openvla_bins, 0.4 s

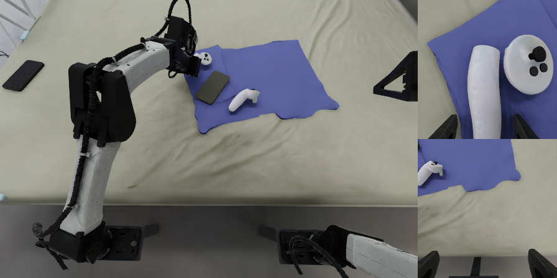R 347 -88 287, 1 -4 100, 100 1 -1, 93. L -73 -292 683, 20 -21 96, 95 30 -13, 59. Camera 531, 0 -42 -91

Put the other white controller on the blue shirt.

128 128 128 128 128 128 255 129 108 90 145 133 125 163
